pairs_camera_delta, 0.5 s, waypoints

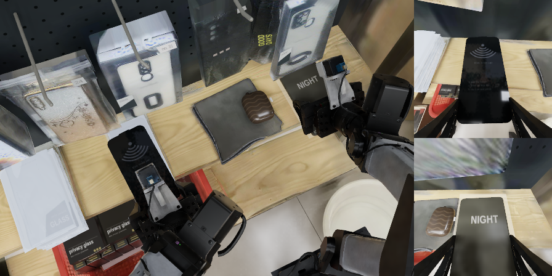R 226 -84 823, -34 -45 83, 91 -38 17, 88. L -91 112 750, -38 -36 85, 87 -46 20, 80. Camera 801, 0 -37 -93

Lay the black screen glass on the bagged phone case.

R: position x=-152 y=+48 z=-12 rotation rx=+0.7 ry=+0.5 rz=+3.8 grip=-12 | L: position x=+0 y=+0 z=+0 grip=-10
